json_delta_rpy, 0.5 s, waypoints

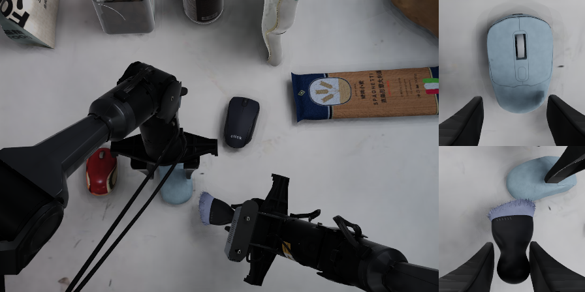R 194 -33 72, 34 59 -74, 94 -24 24, 28. L 277 79 54, -23 -5 -97, 3 -100 4, 54. Camera 20 -10 987, 31 1 -95, 3 -100 0

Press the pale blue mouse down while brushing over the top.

{"right": {"position": {"x": 0.0, "y": 0.1, "z": 0.1}, "rotation": {"roll": 0.1, "pitch": 0.0, "yaw": 0.0}, "grip": 0.00}, "left": {"position": {"x": -5.6, "y": 18.8, "z": -9.6}, "rotation": {"roll": -19.1, "pitch": -13.0, "yaw": 5.4}, "grip": 0.18}}
